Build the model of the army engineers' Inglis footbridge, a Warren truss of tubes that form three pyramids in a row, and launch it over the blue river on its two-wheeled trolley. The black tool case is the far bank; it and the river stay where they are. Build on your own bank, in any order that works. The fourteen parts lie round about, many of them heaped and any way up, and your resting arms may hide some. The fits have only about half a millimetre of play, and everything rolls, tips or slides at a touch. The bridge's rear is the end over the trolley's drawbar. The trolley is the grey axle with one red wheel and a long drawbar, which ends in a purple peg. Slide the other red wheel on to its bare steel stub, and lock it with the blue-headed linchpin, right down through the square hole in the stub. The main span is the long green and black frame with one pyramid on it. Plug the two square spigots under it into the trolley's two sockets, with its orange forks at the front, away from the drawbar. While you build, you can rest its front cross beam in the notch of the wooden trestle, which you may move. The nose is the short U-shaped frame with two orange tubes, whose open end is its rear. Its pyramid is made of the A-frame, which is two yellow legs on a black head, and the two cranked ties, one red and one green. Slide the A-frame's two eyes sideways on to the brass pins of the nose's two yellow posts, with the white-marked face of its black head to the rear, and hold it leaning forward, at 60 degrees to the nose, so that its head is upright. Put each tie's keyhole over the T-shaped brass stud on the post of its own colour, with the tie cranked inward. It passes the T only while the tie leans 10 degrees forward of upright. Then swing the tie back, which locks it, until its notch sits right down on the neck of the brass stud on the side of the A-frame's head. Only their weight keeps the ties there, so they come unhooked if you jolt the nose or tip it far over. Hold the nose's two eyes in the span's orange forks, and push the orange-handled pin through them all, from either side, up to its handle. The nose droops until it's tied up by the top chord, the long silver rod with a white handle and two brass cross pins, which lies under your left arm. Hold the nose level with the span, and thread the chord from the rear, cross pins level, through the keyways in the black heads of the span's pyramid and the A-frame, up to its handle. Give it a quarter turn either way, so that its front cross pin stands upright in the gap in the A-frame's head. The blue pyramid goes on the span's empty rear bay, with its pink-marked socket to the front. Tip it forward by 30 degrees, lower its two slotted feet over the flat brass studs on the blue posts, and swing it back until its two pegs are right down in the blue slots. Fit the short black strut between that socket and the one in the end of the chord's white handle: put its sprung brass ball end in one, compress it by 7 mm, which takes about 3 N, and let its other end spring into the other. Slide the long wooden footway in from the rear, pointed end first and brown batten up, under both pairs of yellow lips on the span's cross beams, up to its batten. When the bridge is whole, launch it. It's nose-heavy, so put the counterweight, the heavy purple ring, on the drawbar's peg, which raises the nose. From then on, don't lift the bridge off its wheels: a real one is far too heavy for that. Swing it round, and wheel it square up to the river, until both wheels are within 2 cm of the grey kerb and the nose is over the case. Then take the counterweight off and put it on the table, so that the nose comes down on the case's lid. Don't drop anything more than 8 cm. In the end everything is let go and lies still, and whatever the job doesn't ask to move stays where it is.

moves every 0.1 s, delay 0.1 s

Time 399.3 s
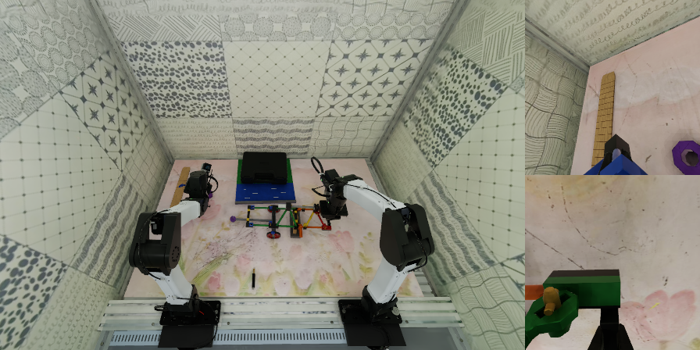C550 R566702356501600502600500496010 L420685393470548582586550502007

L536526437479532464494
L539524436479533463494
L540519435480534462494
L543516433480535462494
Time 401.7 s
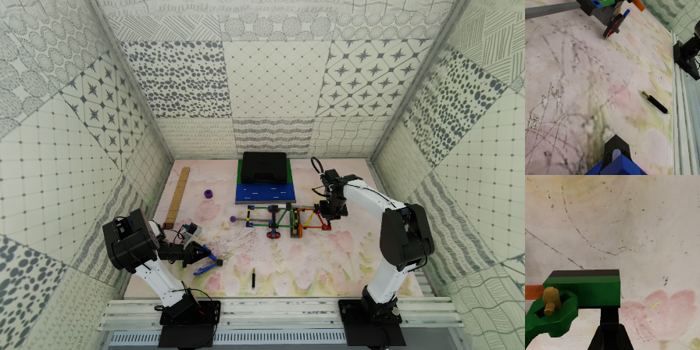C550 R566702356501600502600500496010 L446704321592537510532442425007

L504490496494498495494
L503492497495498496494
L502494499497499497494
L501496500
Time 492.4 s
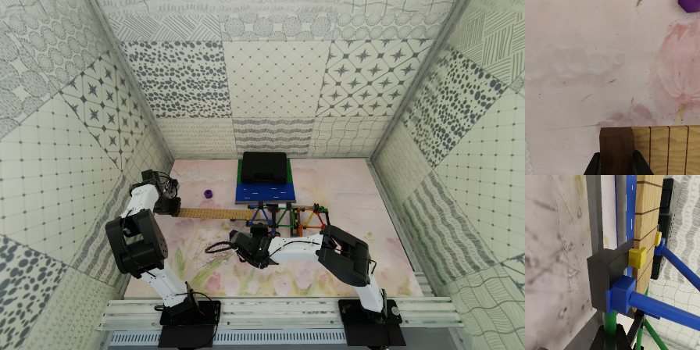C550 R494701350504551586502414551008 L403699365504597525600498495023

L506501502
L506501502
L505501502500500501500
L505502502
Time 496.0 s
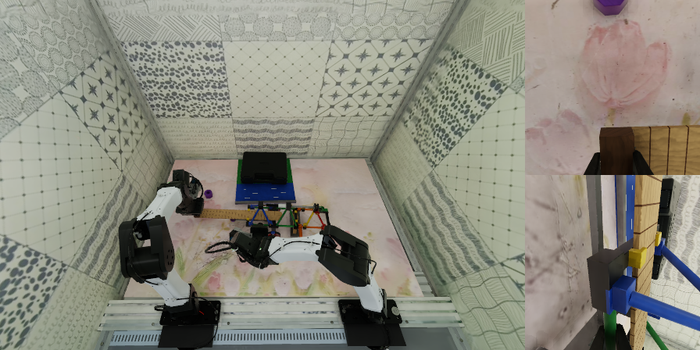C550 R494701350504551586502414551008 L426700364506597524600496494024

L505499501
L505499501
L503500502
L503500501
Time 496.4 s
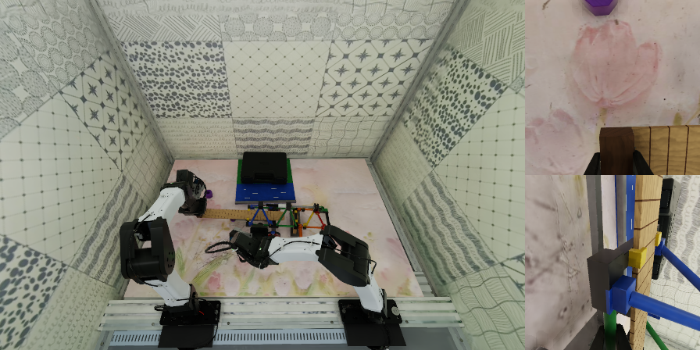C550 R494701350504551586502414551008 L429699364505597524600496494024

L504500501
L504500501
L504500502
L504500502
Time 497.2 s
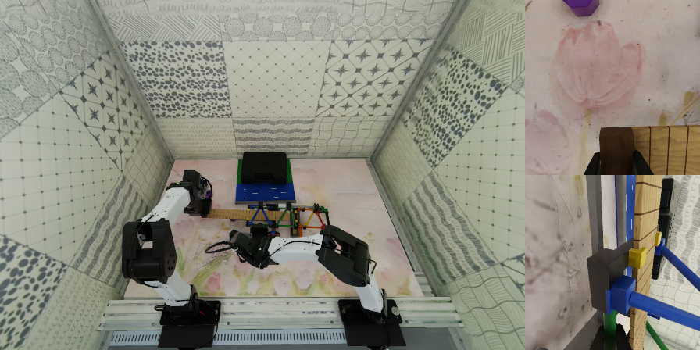C550 R494701350504551586502414551008 L435699363505597524600496494024

L503499501500499503500
L504500501500499503500
L503499501500499503500
L503499501500499503500
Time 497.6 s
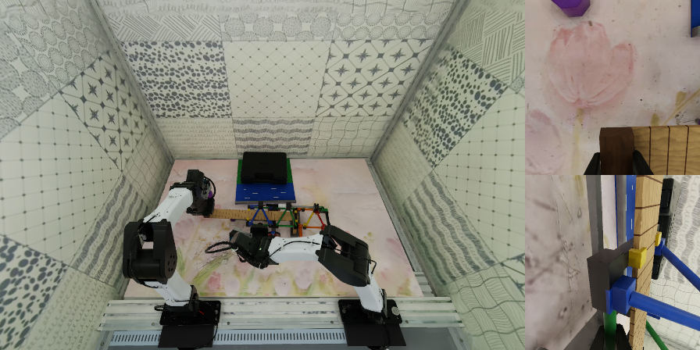C550 R494701350504551586502414551008 L437699363505597524600497493024

L503499501501499503500
L502499501501499503500
L503499501501499503500
L504500501500499503500
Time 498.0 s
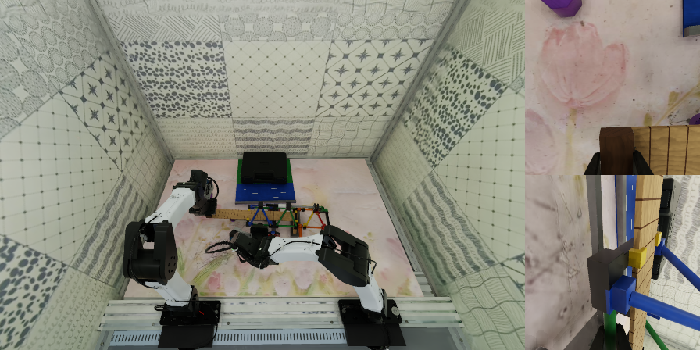C550 R494701350504551586502414551008 L439699363504597524600497494024

L504500502
L506500501
L509500501
L511500501
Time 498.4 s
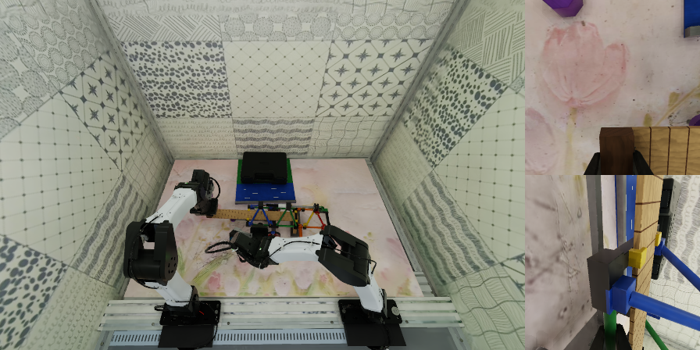C550 R494701350504551586502414551008 L440699363502597525600500495024

L500500500
L500500500
L495501500
L496501500
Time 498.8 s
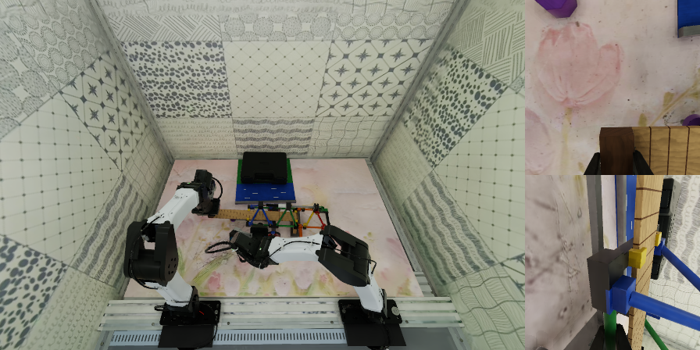C550 R494701350504551586502414551008 L441699363502597525600499494024

L497500502
L497500503
L498499505500500501500
L499499506
L499498507
L499497509
L501499509
L503500509
L505501509
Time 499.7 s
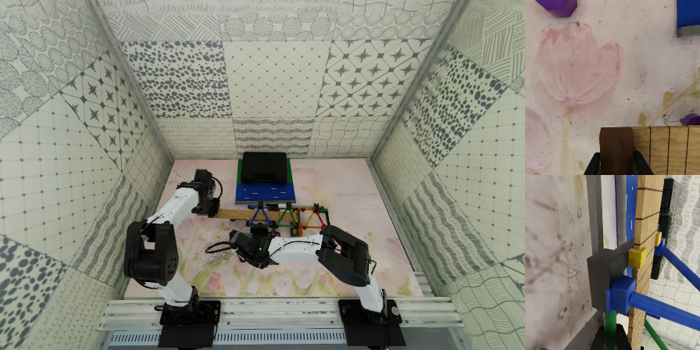C550 R494701350504551586502414551008 L441698363502597524600499494024

L507501509
L508501509
L508501509
L508502508
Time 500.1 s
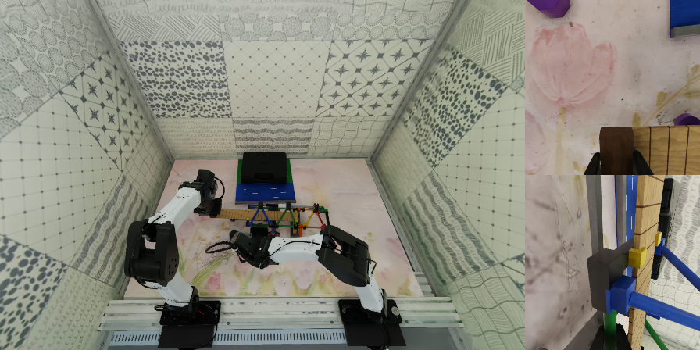C550 R494701350504551586502414551008 L444698363502597525600499494024

L508502508
L506502506
L505502504
L503502503
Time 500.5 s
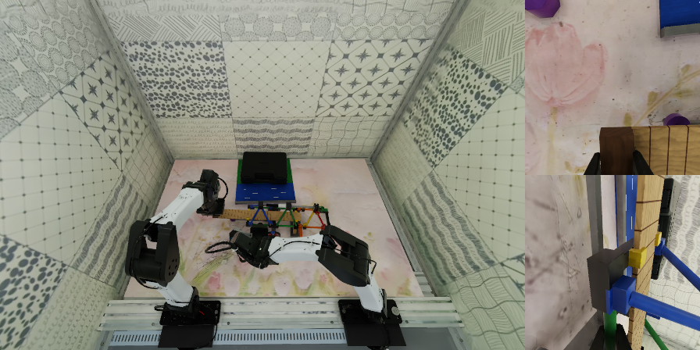C550 R494701350504551586502414551008 L447698362503597525600499494024

L501502503
L500502504
L499502504
L499502504
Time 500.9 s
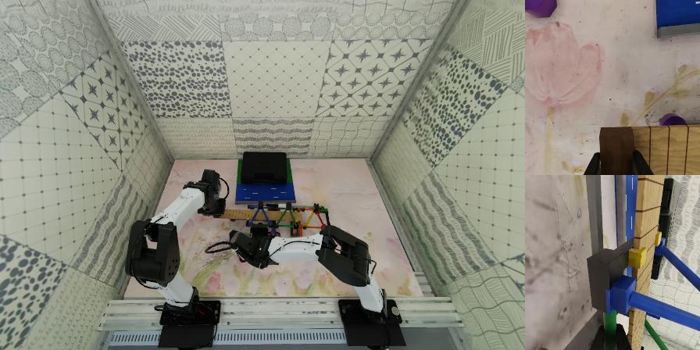C550 R494701350504551586502414551008 L448698362502597525600499494024

L499502504
L499502504
L498502504
L498502504
L498502503
L498501503
L498500503
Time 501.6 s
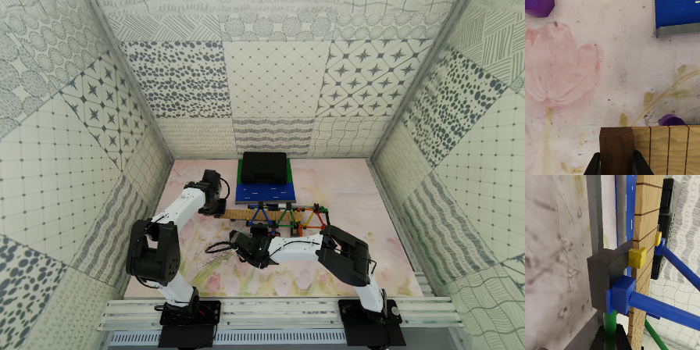C550 R494701350504551586502414551008 L448698363502597524600499494024

L498500503
L498500502
L498500502
L498500502
L498500502
L498500502
L498500502
L498500502
L499500502
L499500502
L499500502
L500500500500500500500
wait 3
L500500500500500500514
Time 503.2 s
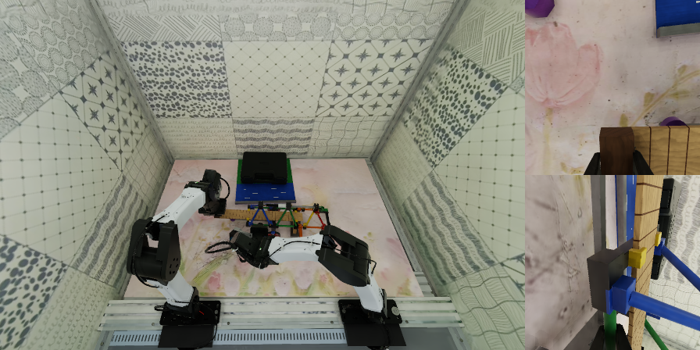C550 R494702350504551586502414551008 L448699363502597524600499494024

L500500500500500500505
hold
L502500496498500498495
L502500495
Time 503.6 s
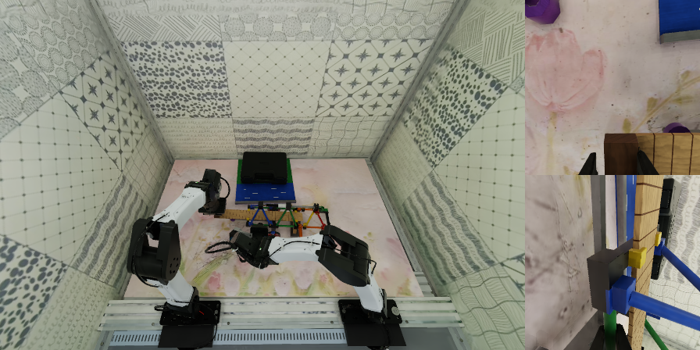C550 R494702350504551586502414551008 L447699364501597526600501495029

L502500495
L503500495
L502500495
L502500496
L501500497
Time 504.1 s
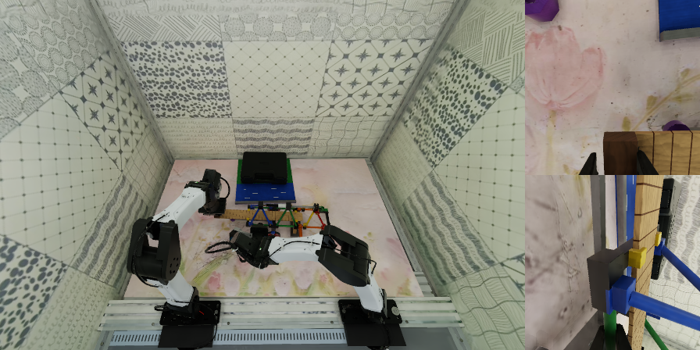C550 R494702350504551586502414551008 L447699363501597525600500495029

L501500498
hold
hold
hold
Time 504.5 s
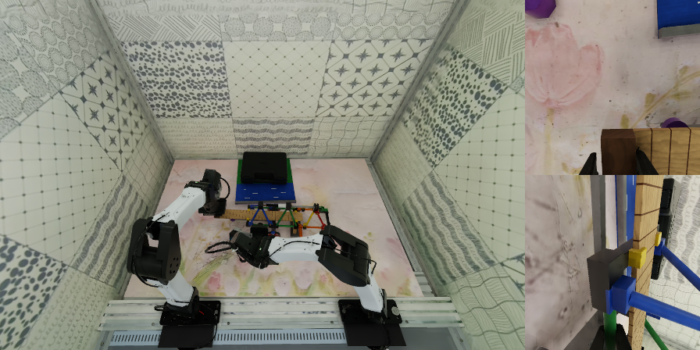C550 R494702350504551586502414551008 L448699363502597524600500494029

L502501500
L504503499
L506503500
L509504501
L509504501
L509503503
L511501503
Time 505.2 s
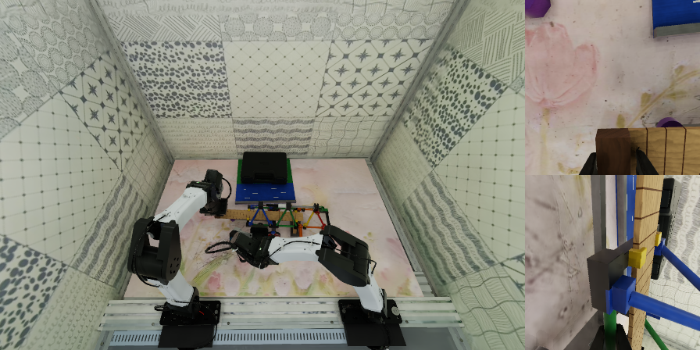C550 R494702350504551586502414551008 L449699363502597524600500495029

L512500504
L510500503
L509501502
L509501500
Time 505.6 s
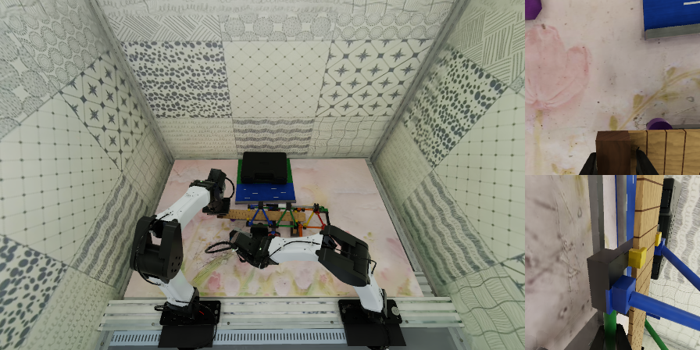C550 R494702350504551586502414551008 L452699363502597523600499494029

L509501499
L510501499
L509501499
L508501499
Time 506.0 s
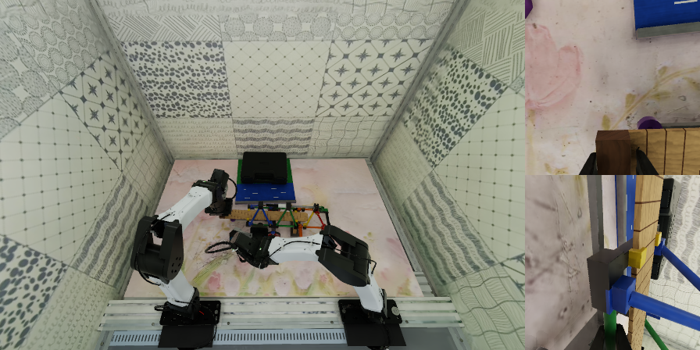C550 R494702350504551586502414551008 L455698362503597523600499494029

L508501499
L508501500
L508501500
L508501500
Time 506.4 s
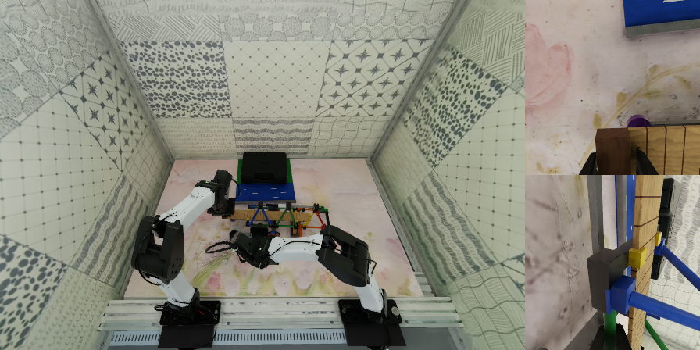C550 R494702350504551586502414551008 L458698362503597523600498494029

L508501501
L508501501
L508501502
L508501501
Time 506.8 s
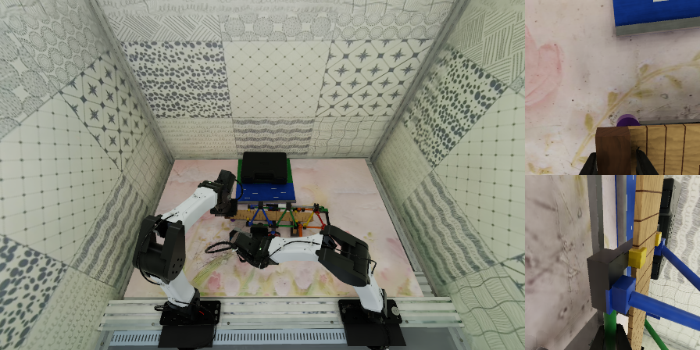C550 R494702350504551586502414551008 L460699362504597523600498494029

L507501501
L507501501
L507501502
L507501502
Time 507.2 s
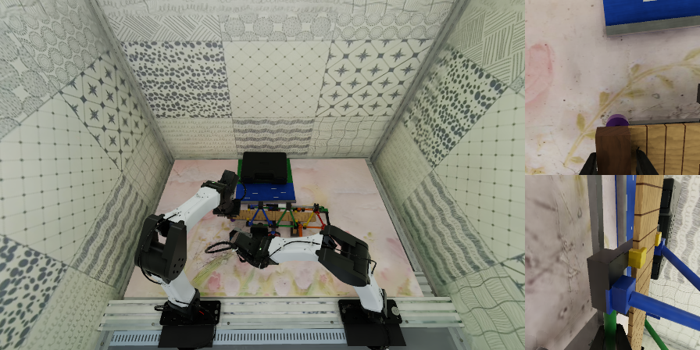C550 R494702350504551586502414551008 L463698361504597523600498494029

L507501502
L507501501
L507501501
L507500501
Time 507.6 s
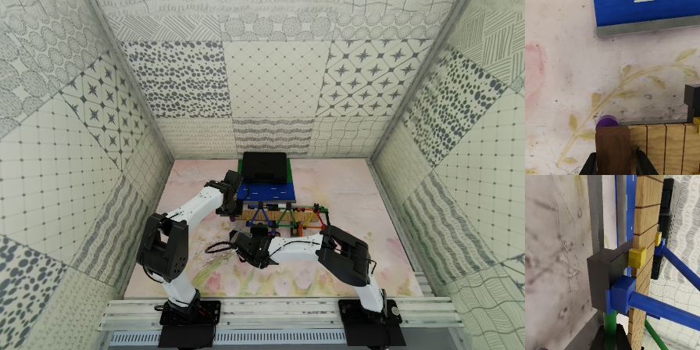C550 R494702350504551586502414551008 L466698361504597523600498493029

L507501502
L506501502
L507501502
L507501502
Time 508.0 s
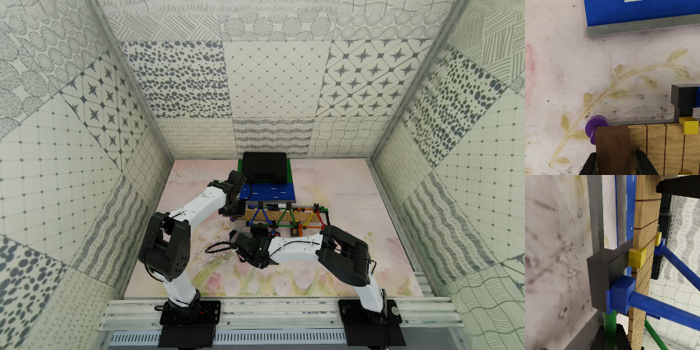C550 R494702350504551586502414551008 L468698361504597523600498494029

L507501502
L507500502
L507501501
L507501501
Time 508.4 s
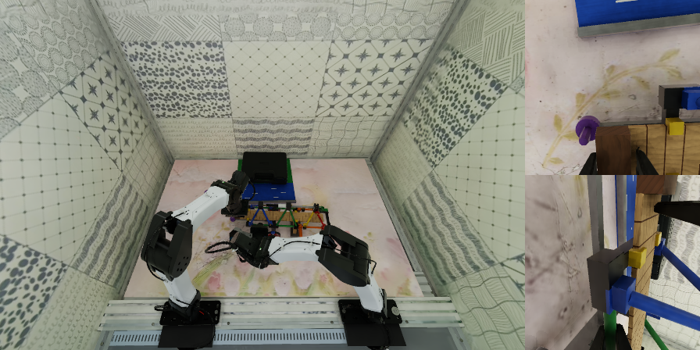C550 R494702350504551586502414551008 L471698361504597523600498493029

L507501502
L507500502
L506500502
L507501502
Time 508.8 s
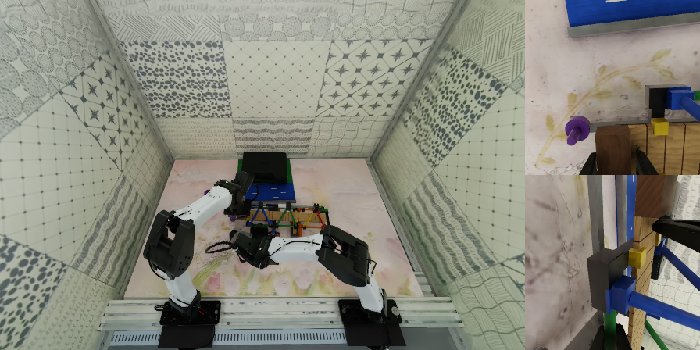C550 R494702350504551586502414551008 L474698361504597523600498493029

L507501502
L506501502
L505501502
L504501502
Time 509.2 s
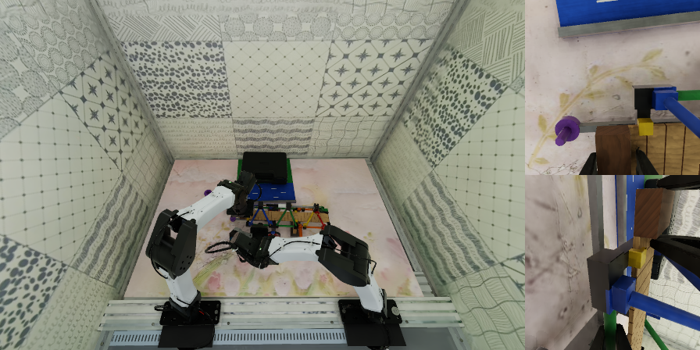C550 R494702350504551586502414551008 L476698360504597523600498493029

L505500502
L505501502
L505501502
L505501502
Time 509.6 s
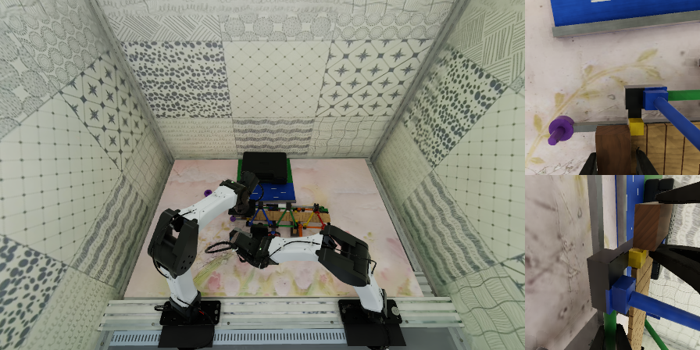C550 R494702350504551586502414551008 L477698360503597523600498494029

L505501502
L505501502
L505501502
L505501502
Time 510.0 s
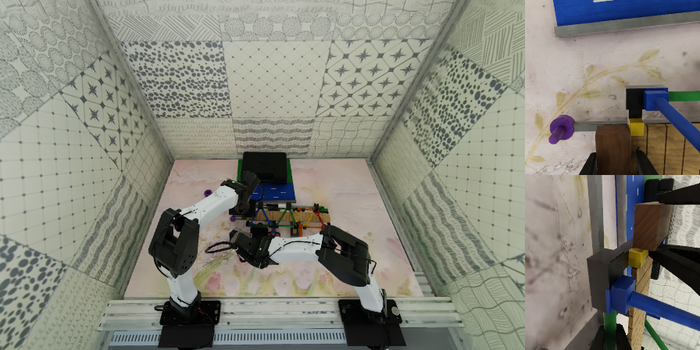C550 R494702350504551586502414551008 L477698360501597523600500495029

L504501502
L504501503
L504501502
L504501502
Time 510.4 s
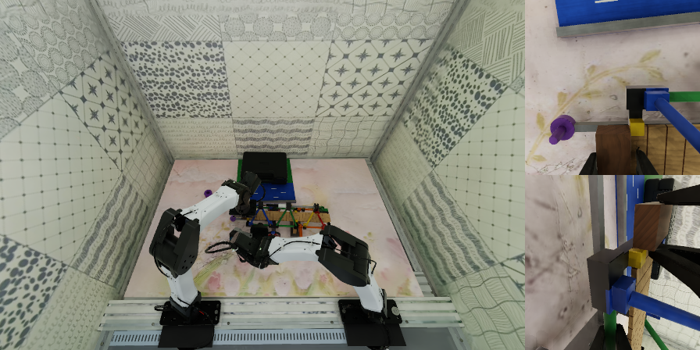C550 R494702350504551586502414551008 L477698360500597523600501495029

L503500502
L503500502
L503500502
R500499500500500500518 L503500502
R500499500500500500518 L503500502
R500499500500500500515 L503500502
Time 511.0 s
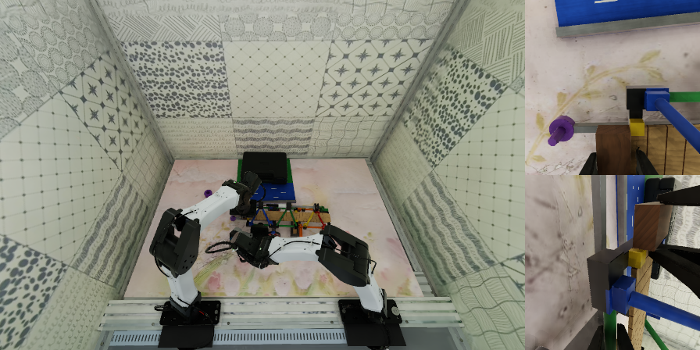C550 R494702350504551586502414551024 L478699361500597524600501495029

R499499500 L501500501
hold
hold
hold
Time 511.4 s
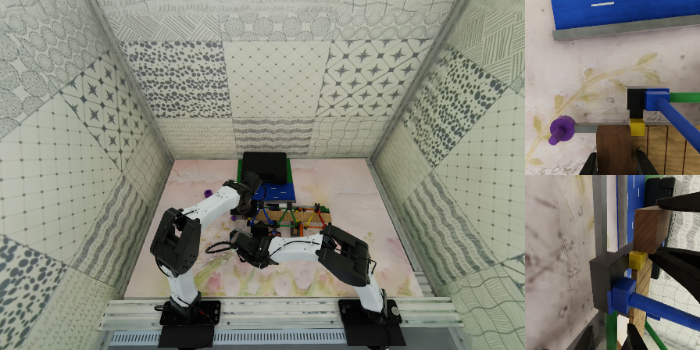C550 R494702350505551586502414551025 L478699361501597524600500495029

hold
hold
hold
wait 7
R499496491500498500500 L493490500
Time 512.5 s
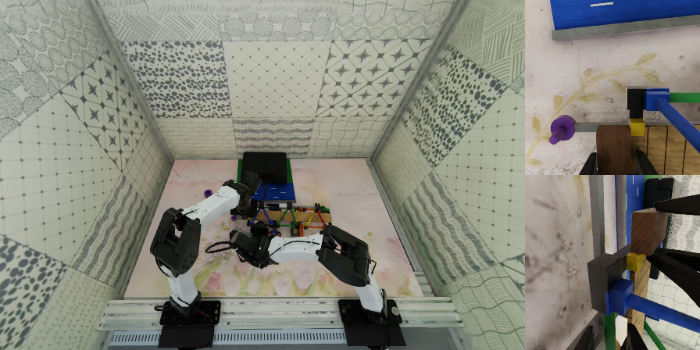C550 R494701351504551586502414551025 L479699361501597524600500495029

R497491483500496500500 L487482500
R506482478498496504500 L475480509502506499500
R514473472496497508500 L465478517503513499500
R535463482491505517500 L448486530507525499510
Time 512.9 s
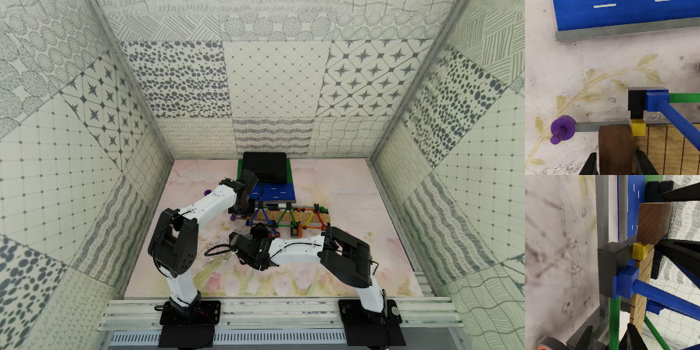C550 R495698346502552586502414552025 L475697363507597523600495492029

R550459494486513525500 L434496538510536500510
R557464499481519529500 L430503541513544499514
R560471501478522529500 L434509536513551499509
R554481496477523528500 L441515534512555499512
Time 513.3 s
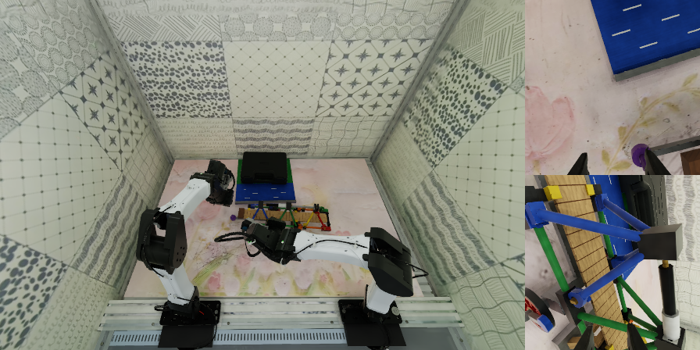C550 R510681348499560580536426557025 L451695377519593531593493465046

R548488491476524527500 L445518534512557499508
R543489493477526527500 L444516537512556498511
R538486496478528528500 L443515533511554497508
R536486503481530528500 L459516519507543497506
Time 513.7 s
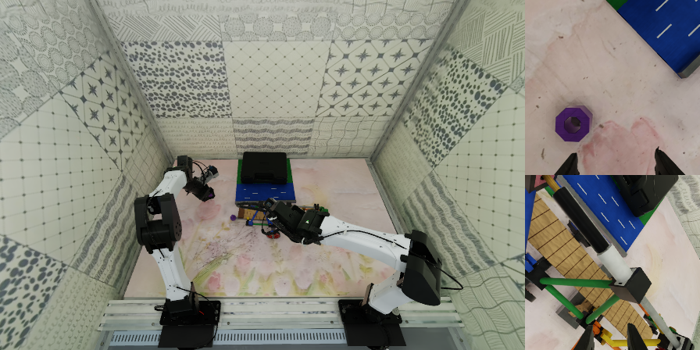C550 R526675349502575567569450553025 L429702395535588531567500426060

R533488506482531528500 L477520503502532497500
R529493511483532527500 L501518487497522498500
R525496515484532526500 L513514486495515498500
R521500521484533526500 L512509487495509498500
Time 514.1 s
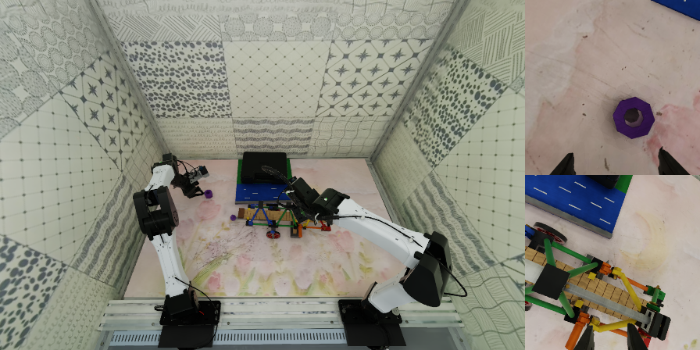C550 R538669356503583556594478528025 L422707399543586528548504412062

R517507526484533525500 L509506488495506499500
R515512528484532524500 L505505489494503499500
R514511529485530523500 L504506488494502499500
R512509527488527521500 L504505489494502499500
